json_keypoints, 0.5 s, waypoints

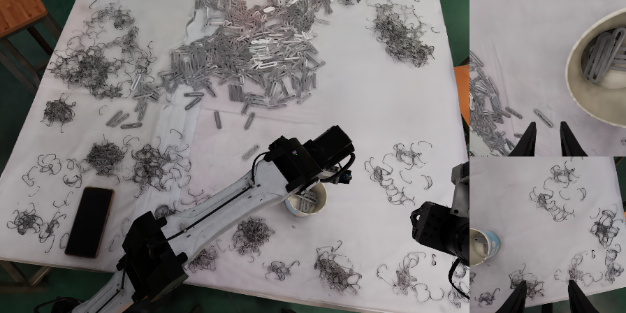R 283 -339 220, 39 -8 -92, -20 -98 0, 45. L 395 -102 102, 40 -6 -92, -92 3 -40, 27. Camera 151 2 761, 35 4 -93, 14 -99 1
{"right": {"points": [236.3, -329.6, 330.1, 289.9, -307.1, 220.2, 277.0, -370.8, 220.0]}, "left": {"points": [347.4, -94.3, 211.5, 373.6, -101.0, 92.3, 416.3, -102.3, 110.9]}}

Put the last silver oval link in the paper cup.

{"right": {"points": [236.3, -329.5, 330.2, 290.0, -307.2, 220.4, 277.2, -370.6, 220.3]}, "left": {"points": [407.3, -25.2, 205.1, 416.6, -56.4, 86.3, 461.1, -23.1, 94.3]}}
